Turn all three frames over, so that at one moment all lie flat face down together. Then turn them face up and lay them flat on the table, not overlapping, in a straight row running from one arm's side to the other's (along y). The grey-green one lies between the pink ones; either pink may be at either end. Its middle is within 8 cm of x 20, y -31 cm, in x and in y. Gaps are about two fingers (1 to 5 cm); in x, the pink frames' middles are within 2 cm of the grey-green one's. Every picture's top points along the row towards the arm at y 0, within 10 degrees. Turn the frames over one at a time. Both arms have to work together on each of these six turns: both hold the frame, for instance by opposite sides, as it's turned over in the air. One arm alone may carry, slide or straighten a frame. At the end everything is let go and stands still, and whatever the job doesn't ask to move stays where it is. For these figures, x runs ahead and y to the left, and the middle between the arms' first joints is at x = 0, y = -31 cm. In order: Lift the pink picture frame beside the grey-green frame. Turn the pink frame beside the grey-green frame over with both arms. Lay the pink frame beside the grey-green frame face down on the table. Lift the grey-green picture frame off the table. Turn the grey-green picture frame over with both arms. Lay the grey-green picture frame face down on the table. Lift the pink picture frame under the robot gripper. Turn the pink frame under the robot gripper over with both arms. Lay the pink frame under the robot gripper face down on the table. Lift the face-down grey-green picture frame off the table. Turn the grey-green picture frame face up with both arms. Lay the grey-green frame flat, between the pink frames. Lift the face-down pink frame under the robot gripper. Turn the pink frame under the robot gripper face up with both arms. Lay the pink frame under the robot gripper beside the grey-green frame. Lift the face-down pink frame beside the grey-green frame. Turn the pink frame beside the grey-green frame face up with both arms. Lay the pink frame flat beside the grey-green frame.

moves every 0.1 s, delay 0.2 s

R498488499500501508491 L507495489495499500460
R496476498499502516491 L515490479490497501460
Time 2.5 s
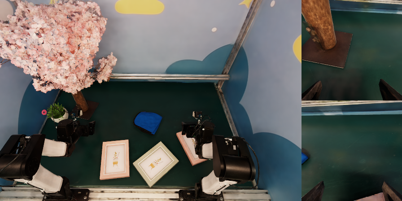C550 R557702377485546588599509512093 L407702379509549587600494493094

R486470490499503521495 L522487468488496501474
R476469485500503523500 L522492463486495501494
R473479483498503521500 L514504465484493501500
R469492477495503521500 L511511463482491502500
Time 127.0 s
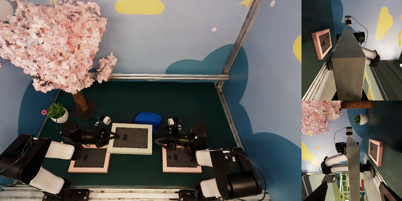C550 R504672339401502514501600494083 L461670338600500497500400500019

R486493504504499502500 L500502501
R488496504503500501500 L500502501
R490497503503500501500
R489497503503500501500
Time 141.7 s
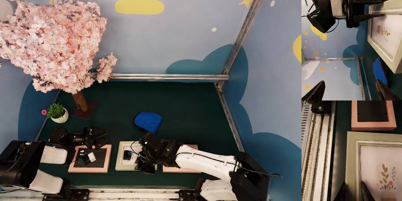C550 R483695312440580498501504600025 L451671339599500511500600501083

R484516508504500509490
R484511508504500510490
R487511506504500508490
R491513504502499506490
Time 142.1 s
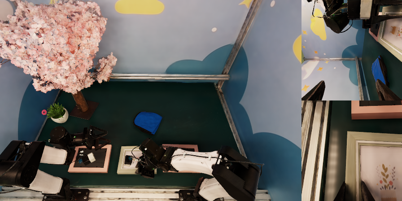C550 R483706312439579498502504600025 L451672338599500511500600499083

R495513501501499504490
R497515500
R500512498499499501516
R502510497498499500516
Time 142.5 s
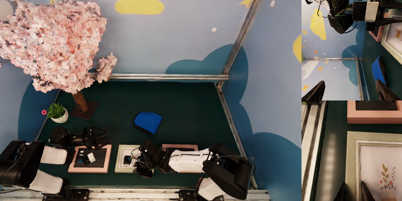C550 R480709314434575501502501600025 L451672338599500511500600499083

R504509496498499499514
R504508495
R504508495
R505508495498499498500
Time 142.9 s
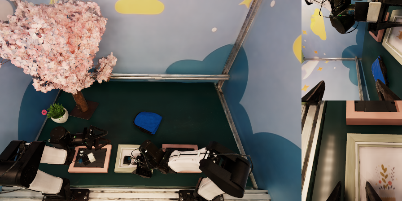C550 R479710314433574502502500600039 L451672338599500511500600499083

R504500496498499499510
R503493497498500499510
R502487498499500499505
R501484498
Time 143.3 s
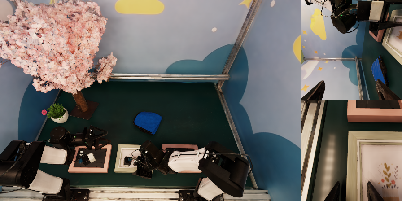C550 R480711314434575500502501600046 L451672338599500511500600499083

R499481501
R498482501
R498483501
R498484501
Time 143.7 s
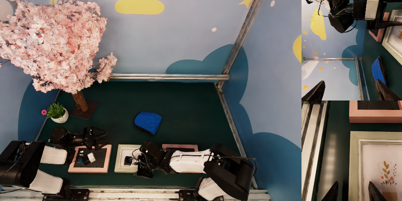C550 R480708313435576500501501600049 L451672338599500511500600499083

R498484501
R498487501
R498489501
R498491501
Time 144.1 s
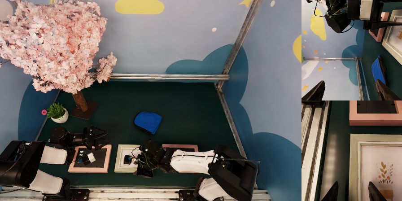C550 R480706313435576500501502600049 L451672338599500511500600499083

R497491502
R497490502
R497491502
R498494501
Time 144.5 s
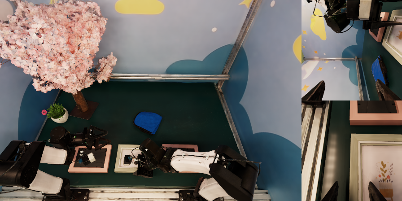C550 R480705313435576499501502600049 L451672338599500511500600499083

hold
hold
hold
hold
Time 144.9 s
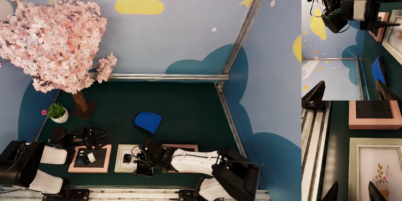C550 R480703313434575500502501600049 L451672338599500511500600499083

hold
R511494506 L500510501
R522487512 L500520501
R532483517 L500519501
R538484517 L500509500
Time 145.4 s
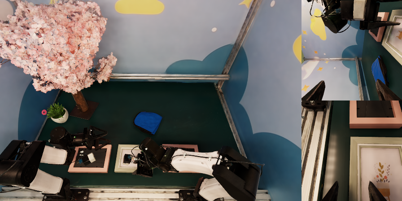C550 R482702314435576501503502600049 L451674338599500511500600497083

R538489512499495499500 L500499500505500500500
R540494509498494498500 L500499501504500500500
R541496508498493499500 L500500501
R540496507498493499500
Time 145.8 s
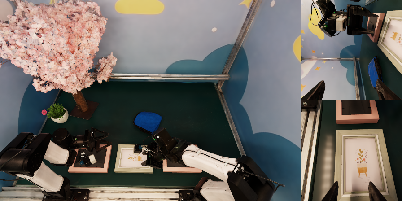C550 R492696322434575505507500600049 L451676338599501511500600497083

R540497506498492500500
R538496506498492501500
R538497506498492501500
R537500505497491501500
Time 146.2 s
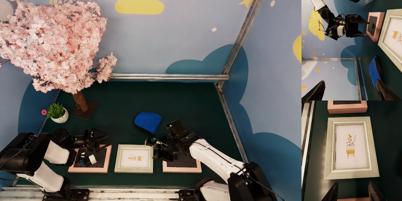C550 R506694329435576506509500600049 L451676338599500511500600499083

R537501504497491501500
R536501503497491502500
R536501503497492502500
R536502503496492503500
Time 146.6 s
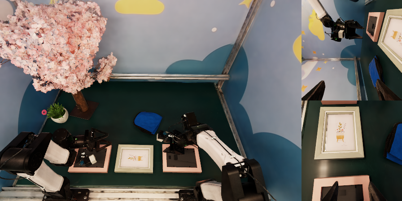C550 R519693337435576506508499600049 L451677338599500511500600499083

R535503503496493503500
R532509502496493503500
R526513499497493504500
R521515497496494504500
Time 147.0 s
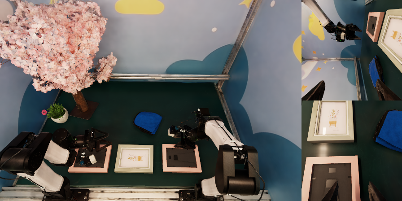C550 R534694344436577505507499600049 L451677338599500511500600499083

R516514497497495504500
R509508495497495504500
R503510492497496503500
R499512490496497503500
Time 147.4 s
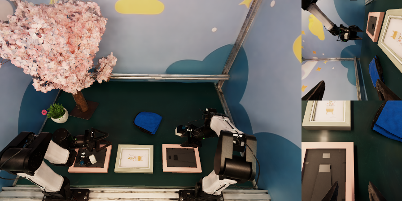C550 R541698346436576504504499600049 L451677338599500511500600499083

R498514489495498503500
R498516489495499503500
R498517488495499503500
R498517488495499503500
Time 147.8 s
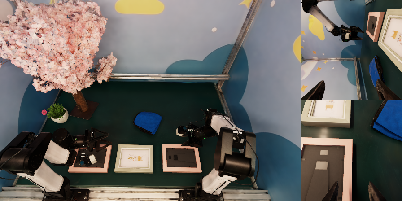C550 R542700347435576503502497600049 L451677338599500511500600499083

R499517489495499503500
R499516488495500503500
R499513488495500503500
R498509488495500503500
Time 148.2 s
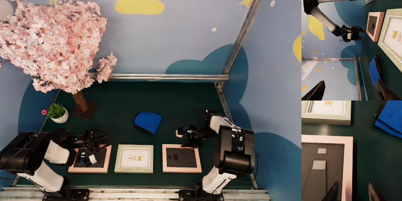C550 R542703347435576503501497600049 L451677338599500511500600499083

R498508488495500503500
R498507487494500503500
R498507487494500503500
R498505488495500503500
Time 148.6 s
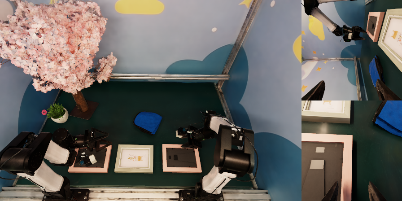C550 R542704347435576503501497600049 L451677338599500511500600499083

R497502491496500503500
R497500494497500502500
R498499496
R499499498
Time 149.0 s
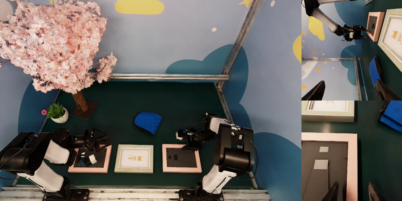C550 R542706344434575501501500600049 L451677338599500511500600499083

R499499499
hold
hold
hold
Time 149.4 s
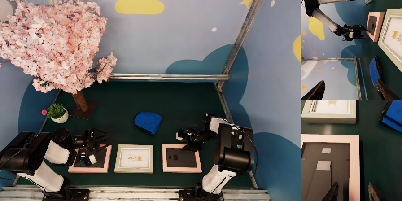C550 R541705344433575499501502600049 L451677338599500511500600499083

hold
R500504502
R500508503501502500500
R501510503
R502511503
R503512504
R503512505
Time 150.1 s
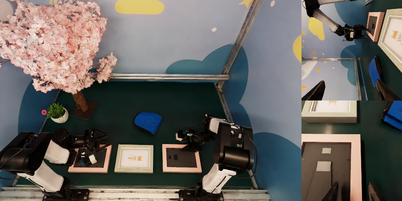C550 R541707343433574499502503600049 L451677338599500511500600499083

R504512504
R504512504
R504511504502500498460
R504511504502499497460
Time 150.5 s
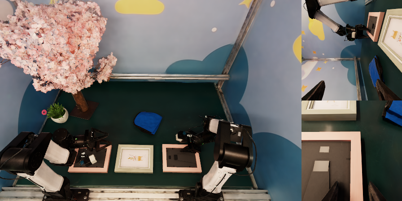C550 R541709343432573499503504600049 L451677338599500511500600499083

R505511505503499496471
R506511504503499495481
R506511503503499495480
R506511503503499495480
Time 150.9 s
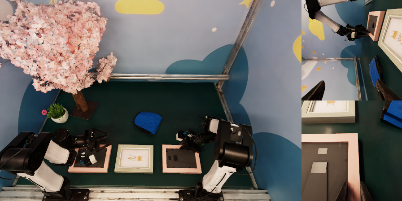C550 R541709343430571500504504600021 L451677338599500511500600499083

R505496504503499495490
R504481503503499495490
R503467504503499495490
R503465504502499496490
R499456501
R497453495
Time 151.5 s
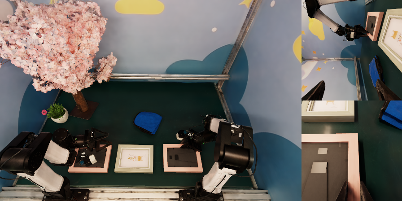C550 R542706345433574501503501600021 L451677338599500511500600499083

R496451492
R489448493
R482448493
R478450492497501501490
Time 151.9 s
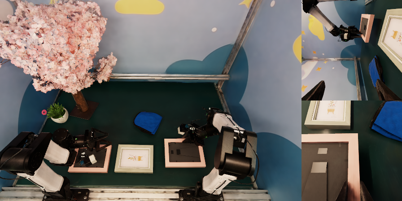C550 R543695347434575502503499600021 L451677338599500511500600499083

R471456495497502501490
R464463497496503502490
R457467499496503502490
R469474500497504502490
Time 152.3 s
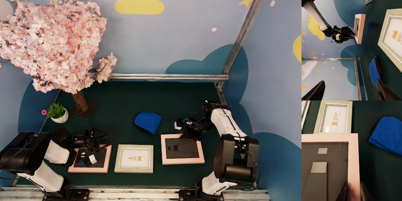C550 R536684347435576500499499600021 L451677338599500511500600499083

R470474504499506502490
R466473508502506502490
R458470512504505502490
R467473511504504503490
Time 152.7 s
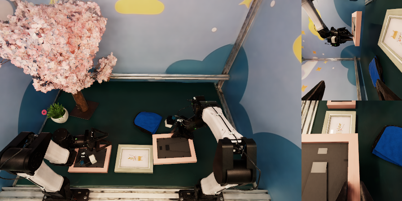C550 R525680346435576495499505600021 L451677338599500511500600499083

R469473513504505503490
R466473513504505503490
R458471514504504503490
R466475512504504503490
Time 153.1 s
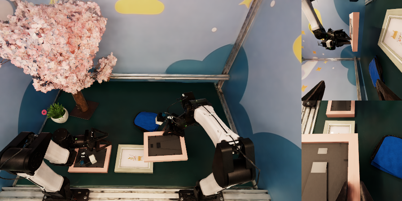C550 R515676347435576495499505600021 L451677338599500511500600499083

R467478514503505503490
R465478515503505502490
R456475516504504503490
R464476514504504504490
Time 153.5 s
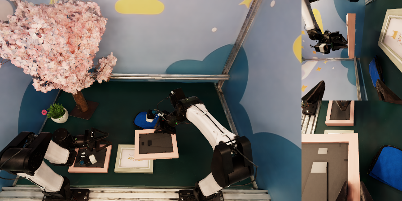C550 R503673348436577495499506600021 L451677338599500511500600499083

R465479515504504504490
R462482515504504504490
R459482517505504504490
R468482513505503505490
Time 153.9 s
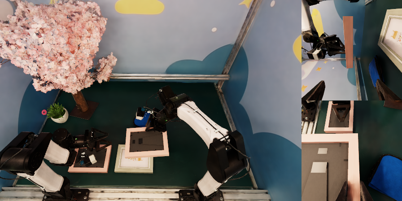C550 R494671350437578494499507600021 L451677338599500511500600499083

R482480512505504506490
R491479512506504506490 L508500500500501500500
R492479511506503506490 L515500500500503500500
R492479510506502506490 L527499500500505500500
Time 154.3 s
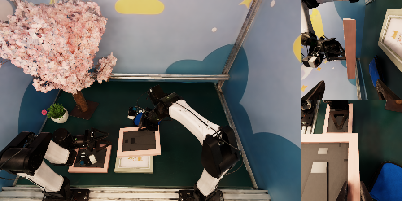C550 R486672351438578493499508600021 L451677339599500511500600499083

R492479510506502506490 L534500499501506500500
R493481509506502506490 L533501500500505500500
R495485506504501504490 L525502502
R498489502503500503490 L518497503501501500500
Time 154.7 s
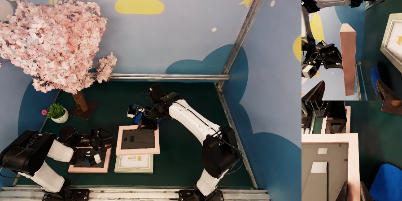C550 R485670352437577496501506600021 L459676338600500504500600499083

R499491500 L514493503
R500494498 L512491502
R500496498 L511490500502501500500
R500499498 L510490498
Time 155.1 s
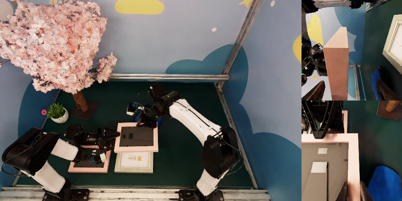C550 R485668354435576499502503600021 L465676339600501502499600497083

L509490498503502500500
L509490498503502500500
L509489498503502499500
L507490498503502499500
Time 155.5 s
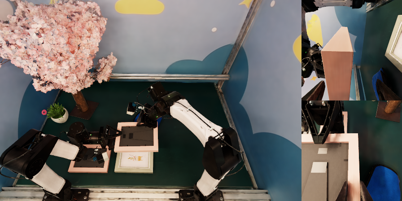C550 R485667354434575500502502600021 L467674339600501501499600496083

L505493497503501499460
L503494497503501499460
L503494497503501499460
L502494497503501499460
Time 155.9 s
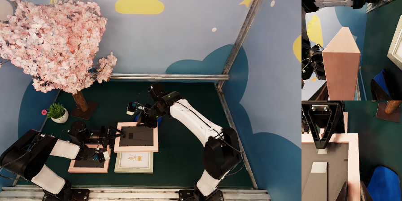C550 R485667353434575499501502600021 L469673339600501500499600497044

L502494497503501499465
L501501496498501501481
L501503496497501501481
L501503496497501501481
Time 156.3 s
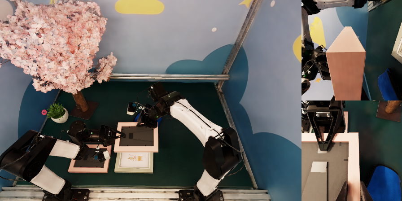C550 R485667353434575499501502600021 L469671339600500500500600501020

L501503497
L501503497
L500503497
L500503497
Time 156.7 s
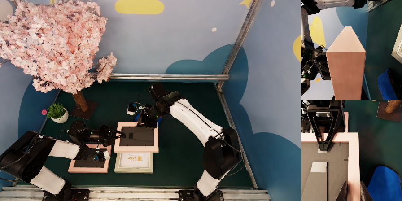C550 R485667353434575499501503600021 L469671339600500500500600501020

L500503498
R499500502 L500502498
R499500502 L500502499
R499500502
R499499502
R499499502
R499499502
R499499502
R499499502501501500520
R500499502501501500520
R500499502501501500517
R503503497 L500491504507499498483
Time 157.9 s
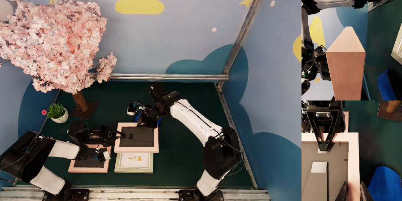C550 R485667354433575499501502600031 L469673338600501500499600497019

R504505495497500497500 L500485506510498497483
R504506495497500497500 L500485506510498497483
R505496497504498499540 L500485506510499497490
R506485500512496502540 L500486505509499497490
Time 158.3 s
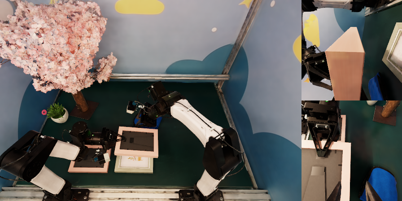C550 R484666355432573501502500600039 L469675337600503498497599490018

R508477499520494505525 L498489503507499498490
R510476499524493506505 L496494501505499499490
R514484498526494506500 L494498501
R516491500527494506500 L493501501
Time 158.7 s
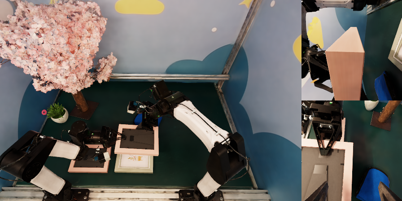C550 R485660353430571507499489599082 L469672338600501498499600498018

R519497500527495506500 L493502500
R519497502528496506500 L493502499
R518497501529496506500 L492503498
R517496500530495506500 L492503497
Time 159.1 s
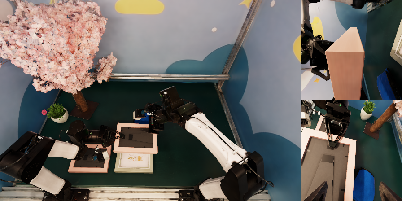C550 R491656350425563519496466594083 L468671339600500500500600500018

R517496500530495506500 L492504497
R516496499531494506500 L492504496497501501490
R516497497530493506500 L492505496496501501490
R515497495530492506500 L492506496496501501490
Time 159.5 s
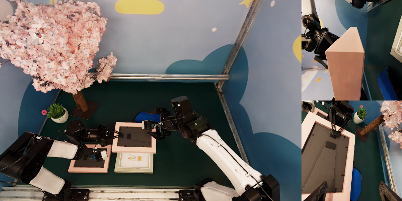C550 R498656347421550534496439579083 L466670339600500500500600502018

R515498495530491506500 L492507496496500501490
R514499494530490506500 L492507496495500501490
R514502494530488505500 L492507496495500501490
R513503493530487505500 L492507496495500501490
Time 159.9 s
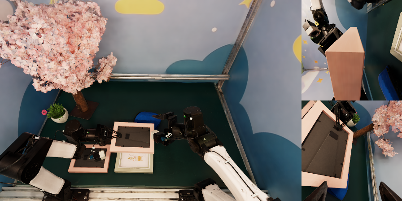C550 R504656344417537541496422563083 L464670339600500499500600504018

R508507494529485505500 L492507496495500501490
R504511493529484505500 L492507495494500501490
R500514494529483506500 L494506495494501501490
R500516495529483506500 L496506496494501501490
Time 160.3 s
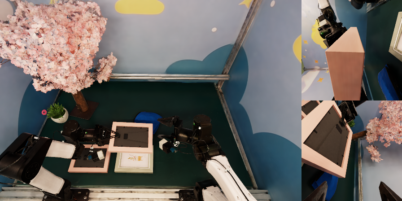C550 R509659343412523541495409541083 L462670339600500499500600504018

R500519496530482507500 L498507496494500501490
R501522496531482507500 L498507497494500501490
R494514494526485506500 L498507498494500501490
R487503493523487504500 L498507498494499501490
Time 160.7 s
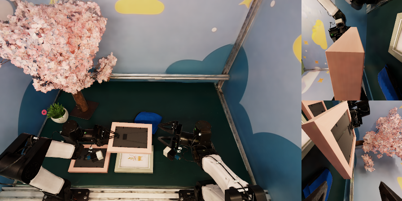C550 R509668343405511530496403523083 L462670339600500498500600504018

R478489490520488504500 L498506498494499501490
R474492490513488503500 L498505498495499501490
R475495494507490502500 L499503500497500500490
R480497498504493501500 L500502501
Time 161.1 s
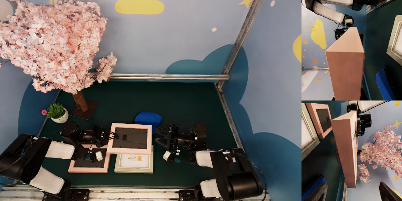C550 R503672341401503515498400505083 L461671338600500498500600501018

R487499500502496500500
R490503501500498500500 L500502500
R491506501499498499500
R490507501
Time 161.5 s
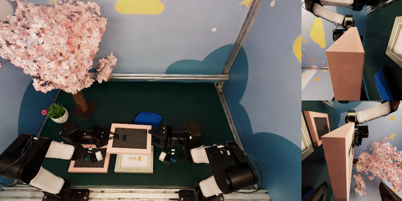C550 R498670339400501507499400500083 L461671338600500499500600499018

R491506501499498499500
R491507502498499499500
R491508503498499499500
R492508503
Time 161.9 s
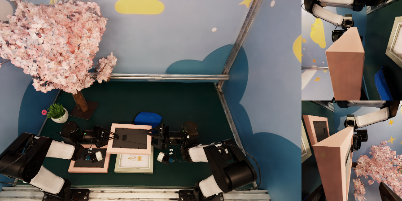C550 R494670338400501502499400500083 L461672338600500498500600499018

R496507504498501499460
R498506505499502499460
R500506506499502499460
R500503505501502500460 L500503501
